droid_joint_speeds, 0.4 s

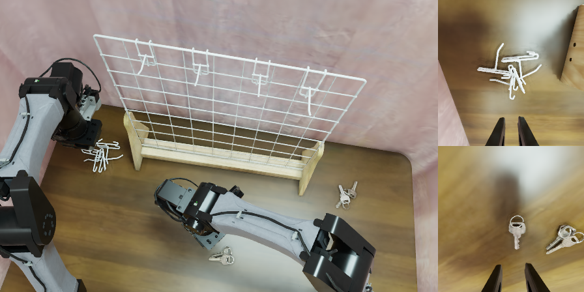R joints 62 114 87 -60 1 108, 178 31 64, 2 5 -100, -72 -69 -4, 27. L joints 1 115 99 -74 1 11, 382 320 113, -1 1 -100, -17 -99 0, 16. Camera 16 2 947, 40 -1 -92, -1 -100 1

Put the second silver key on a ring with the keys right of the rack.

[0.01, 0.00, 0.00, 0.00, 0.01, 0.01, 0.71, 0.00, 0.01, 0.00, 0.00, 0.00, 0.00, 0.82]
